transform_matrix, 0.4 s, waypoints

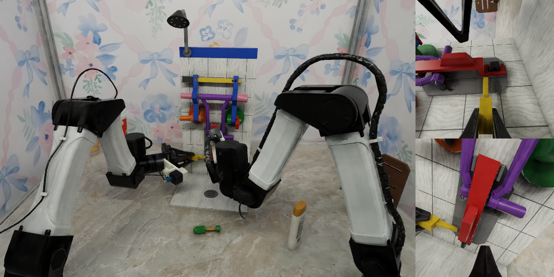R 385 -50 119, 99 1 -10, 5 -95 32, 0. L 440 54 88, 33 -94 -1, 5 3 -100, 13. Camera -317 18 484, 92 -2 -40, -2 -100 1
right matrix: 0.092 0.045 0.995 0.385 0.323 -0.946 0.013 -0.050 0.942 0.320 -0.102 0.119; gripper: 0.000
left matrix: -0.942 0.046 0.333 0.440 -0.332 0.029 -0.943 0.054 -0.053 -0.999 -0.012 0.088; gripper: 0.013

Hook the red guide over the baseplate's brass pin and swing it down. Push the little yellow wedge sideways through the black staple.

right matrix: 0.117 0.096 0.989 0.399 0.388 -0.920 0.043 -0.054 0.914 0.379 -0.145 0.105
left matrix: -0.942 0.018 0.335 0.438 -0.334 0.036 -0.942 0.054 -0.030 -0.999 -0.028 0.074; gripper: 0.000
